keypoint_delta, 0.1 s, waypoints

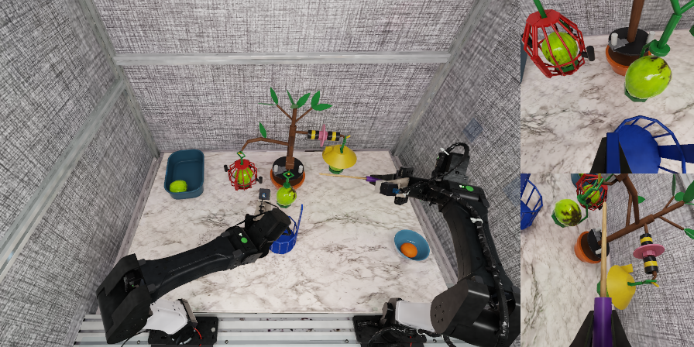R 336 588 466, -68 42 60, 8 -77 64, 15. L 9 695 414, 11 54 84, 99 -1 -12, 4. Camera 887, -1 77 64, 100 1 0

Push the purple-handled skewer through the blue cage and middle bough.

R498490512498479510495501490 L507510518498501498507501498
